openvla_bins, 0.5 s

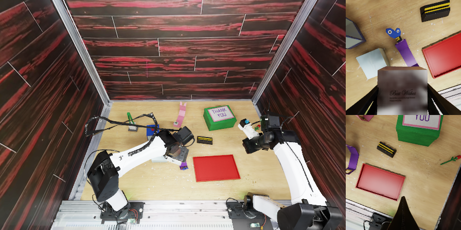R 355 148 771, -16 28 95, 93 -29 24, 0. L 19 201 807, 12 38 92, 93 27 -24, 78. Camera 883, -1 -64 -77

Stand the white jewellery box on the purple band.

128 128 128 128 128 128 0 148 118 136 145 95 82 202
